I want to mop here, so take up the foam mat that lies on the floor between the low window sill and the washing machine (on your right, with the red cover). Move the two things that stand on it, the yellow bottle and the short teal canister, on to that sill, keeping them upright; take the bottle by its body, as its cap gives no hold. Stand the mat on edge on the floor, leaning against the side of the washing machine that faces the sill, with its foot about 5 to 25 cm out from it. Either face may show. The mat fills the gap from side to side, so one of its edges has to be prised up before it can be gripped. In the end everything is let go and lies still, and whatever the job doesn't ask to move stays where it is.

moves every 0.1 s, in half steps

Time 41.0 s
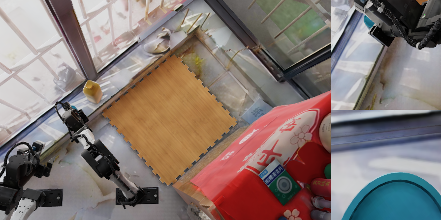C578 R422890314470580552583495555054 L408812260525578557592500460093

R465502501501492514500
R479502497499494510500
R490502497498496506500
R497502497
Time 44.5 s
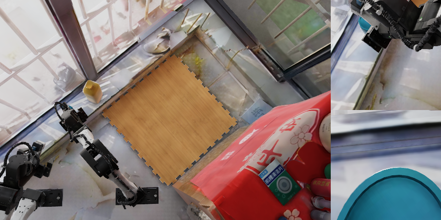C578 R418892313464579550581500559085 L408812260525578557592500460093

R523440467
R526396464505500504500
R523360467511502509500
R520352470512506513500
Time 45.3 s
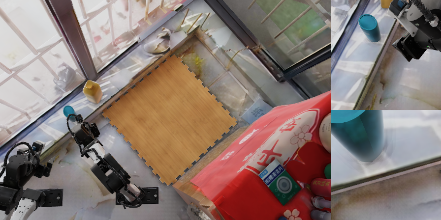C578 R436883295472583548590505544076 L408812260525578557592500460093

R574498472504586538488
R568486482510590543490
R567484486512594544488
R567488486513594543489
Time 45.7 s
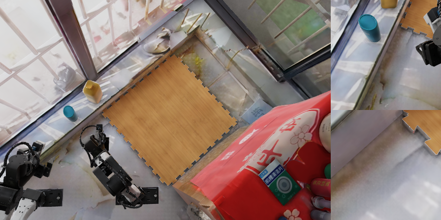C578 R455893282488586550599516496056 L408812260525578557592500460093

R570494483512594542488
R572500480512594542489
R576506479510594540488
R579512478509596539489
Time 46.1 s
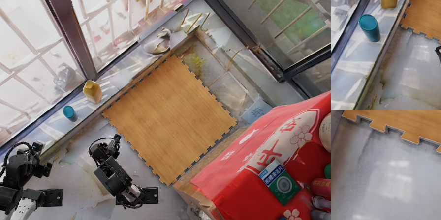C578 R469898272500587550585527454039 L408812260525578557592500460093

R583520477507596538488
R590530472504596535489
R597538464500596534488
R592538463501594533489
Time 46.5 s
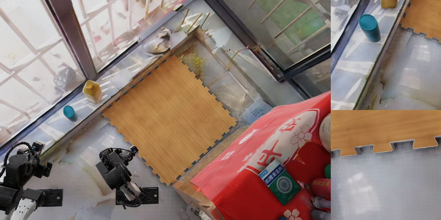C578 R486905263512590543550532420021 L408812260525578557592500460093

R588538465501592533488
R581540464501588535490
R570536471503580534492
R559532474504570532495
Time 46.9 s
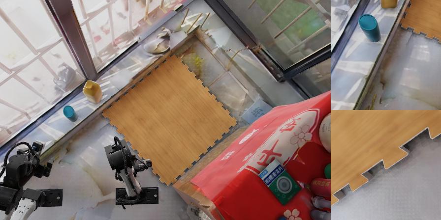C578 R502913253519594530504530405005 L408812260525578557592500460093

R532520493509550526495
R516510506511534520500
R501500514512516513500
R497496513509506508500
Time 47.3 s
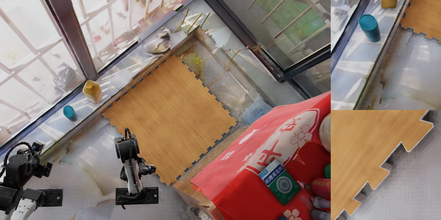C578 R506916252516594529484531406000 L408812260525578557592500460093

R499494507505502504500
R499496502
R500496500
R500496500
R500496500
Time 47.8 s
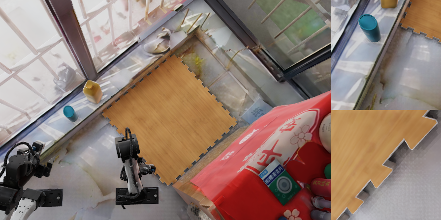C578 R506916253515594529483532407000 L408812260525578557592500460093

R500496500
R500496503
R500496506
R500496506
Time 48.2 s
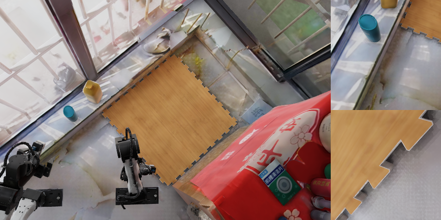C578 R506916252515594529482531407000 L408812260525578557592500460093

R499496507
R498496506
R499498504
hold
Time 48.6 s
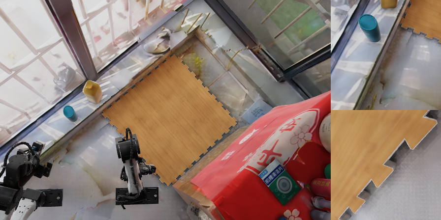C578 R506915253515594530482532407000 L408812260525578557592500460093

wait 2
R503534500
R507568498
R510586498
R508580515
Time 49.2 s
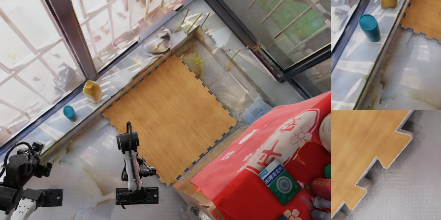C578 R507925249516595525481528406000 L408812260525578557592500460093

R505554534511496502500
R507540535511496502500
R513528527508498499500
R518522526507500498500
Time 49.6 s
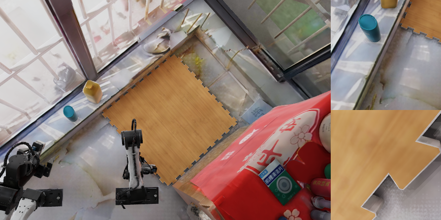C578 R509930254516594531478533408000 L408812260525578557592500460093

R526516531508506497500
R534514531510510495500
R543514539511516494500
R555514553516520490500
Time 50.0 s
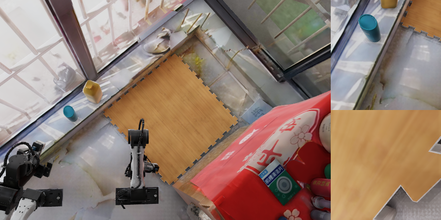C578 R513931258517593533471537412000 L408812260525578557592500460093

R563512562519522487500
R567510563519524487500
R565506559517524486500
R567504560519524484500
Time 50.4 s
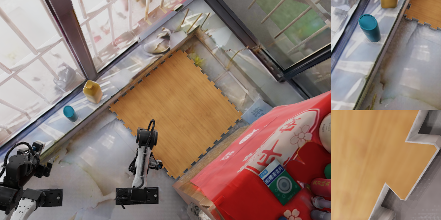C578 R521932266524589539461545420000 L408812260525578557592500460093

R569502561519526484500
R571500561520530486500
R573500560519532487500
R574500558519532487500
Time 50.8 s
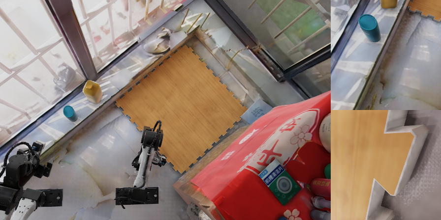C578 R530933275532584544453554430000 L408812260525578557592500460093

R574498558519532487500
R574498558519534487500
R563498549513526488500
R556498540508520491500
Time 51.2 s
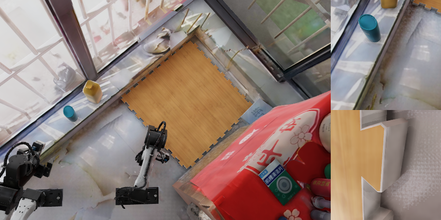C578 R538933282540580546446560441000 L408812260525578557592500460093

R548496533504512493500
R545496531502510494500
R541488532502506494500
R535486533502504494500
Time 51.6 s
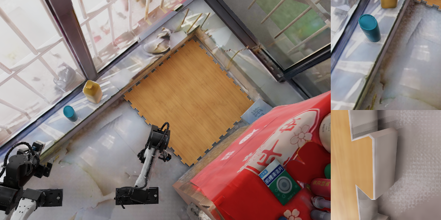C578 R542933284542580544444561444000 L408812260525578557592500460093

R532482533502502494500
R531480535504500493500
R527482533504500493500
R524484531504498493500
